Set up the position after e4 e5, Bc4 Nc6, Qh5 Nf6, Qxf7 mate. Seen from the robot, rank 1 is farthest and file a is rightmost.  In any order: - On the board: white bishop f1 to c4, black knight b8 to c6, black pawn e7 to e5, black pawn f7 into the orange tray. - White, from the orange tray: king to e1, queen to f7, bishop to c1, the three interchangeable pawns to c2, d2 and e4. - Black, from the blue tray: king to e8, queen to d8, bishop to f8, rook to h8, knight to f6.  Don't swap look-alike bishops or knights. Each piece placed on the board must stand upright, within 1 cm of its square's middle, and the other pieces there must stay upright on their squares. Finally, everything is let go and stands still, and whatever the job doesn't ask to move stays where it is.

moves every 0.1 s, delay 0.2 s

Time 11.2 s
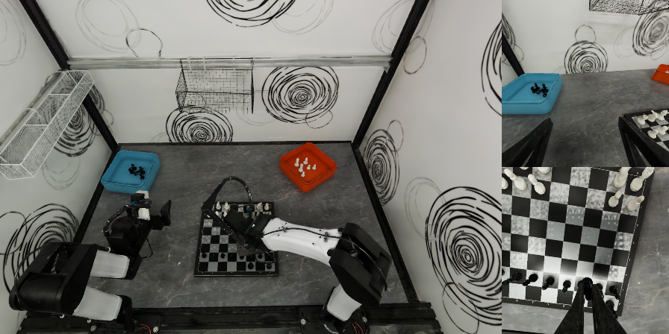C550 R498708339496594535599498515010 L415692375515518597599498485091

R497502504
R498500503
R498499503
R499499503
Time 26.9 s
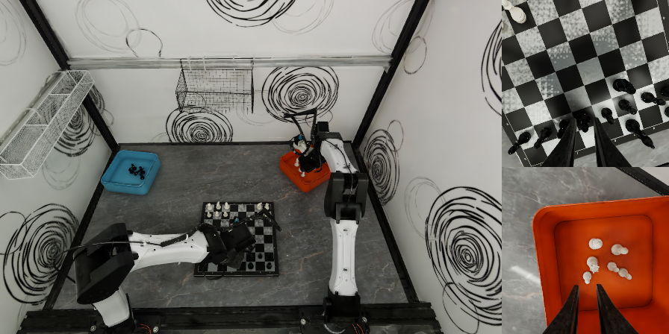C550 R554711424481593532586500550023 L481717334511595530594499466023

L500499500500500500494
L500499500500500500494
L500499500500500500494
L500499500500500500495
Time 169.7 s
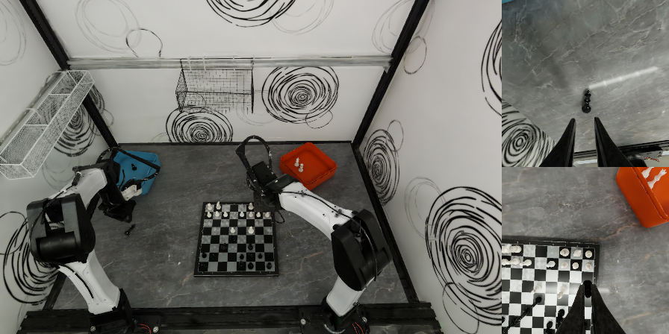C550 R513695372499589545600499504008 L385711363497599490594500467026

R519503530499503500500 L498497487482503506500
R523502537500504501500 L499497490481504507500
R520502530500503501500 L500497488483503506500
R520503528499503500500 L499497485484503506500
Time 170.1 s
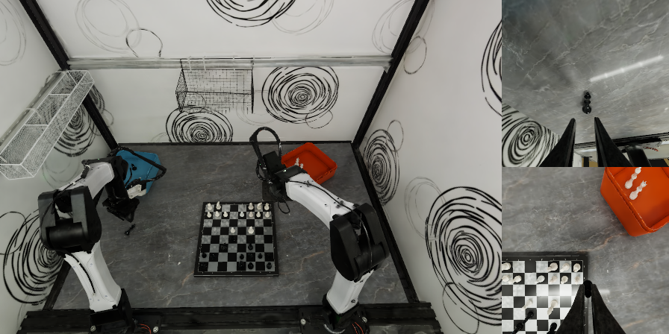C550 R521694381501589545600499499008 L385712364492598480593500463026

R520502531499502500500 L498497484484502506500
R524502537499504501500 L498498487484502507500
R521504527499503500500 L498498488486501506500
R523506525498503500500 L498498486488501505500
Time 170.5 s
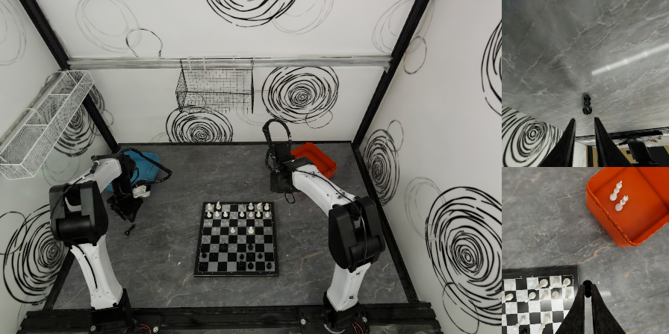C550 R528694390503589546600500493008 L385714364488595471591500459026

R523506526498503500500 L497498486489500505500
R527505534498504500500 L497499487489500505500
R523506526498503500500 L498499488490500504500
R524508525497503500500 L498496488491500503500
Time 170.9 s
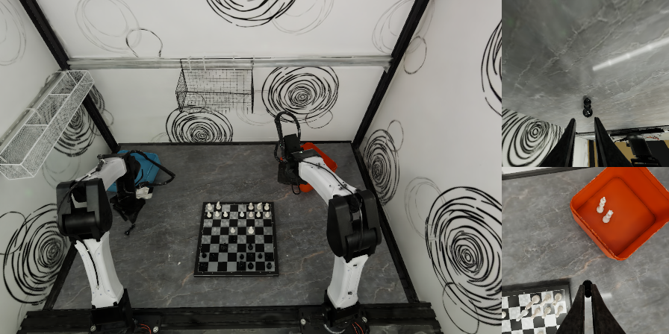C550 R535694398506589546599500487008 L385716364484593466591500458026

R524509525497503500500 L498493488492500503500
R527510533497504500500 L498492488493500503500
R522511524497503500500 L498492488493500503500
R524514522497504500500 L498493488493500502500
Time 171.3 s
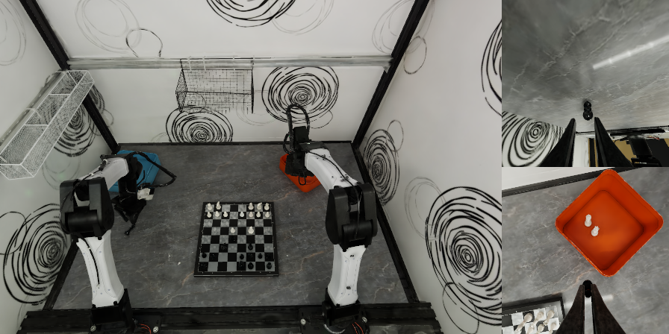C550 R543694407509588546598500481008 L385717364483592465590500457026

R525516523496504500500 L498493488493500502500
R529517531497505501500 L498493488493500502500
R523516524497503501500 L498493488493499502500
R524522519496503500500 L499493488493500502500
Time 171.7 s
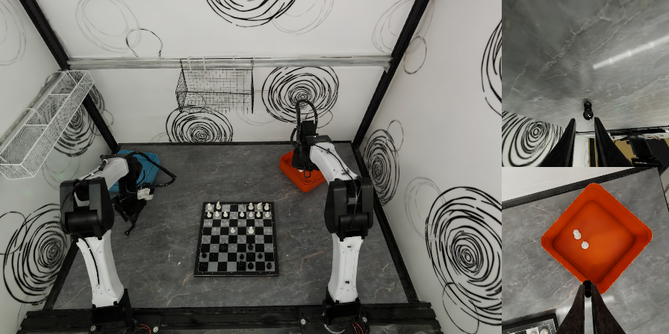C550 R551695415511588546597500476008 L385717364483592465590500457026

R523525520496503500500 L499493489493500502500
R524525525498504501500 L499494490494499502500
R518524519497503501500 L499494491494499502500
R518526513497502501500 L499495491494499502500
